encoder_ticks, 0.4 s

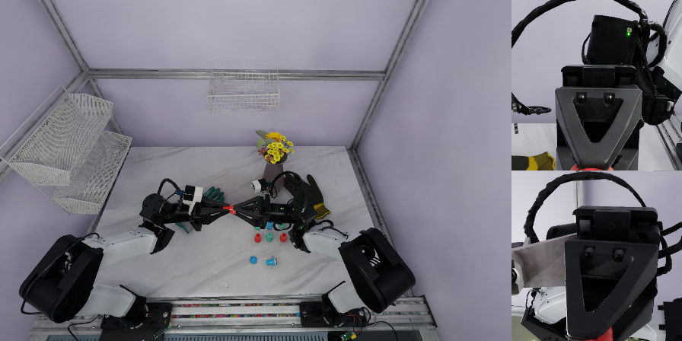R joints 29 84 31 67 -59 101, 226 -9 257, 2 99 12, 2 12 -99, 24. L joints -26 82 30 66 63 -11, 226 28 264, 2 -99 12, -100 -2 -3, 17. Camera -128 -52 866, 64 -1 -77, -1 -100 1
2380,3002,2396,2810,1372,3196,24,1756,2983,2387,2798,2759,1922,17

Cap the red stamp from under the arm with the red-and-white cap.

2387,2991,2379,2796,1367,3191,0,1753,2971,2374,2771,2769,1926,0
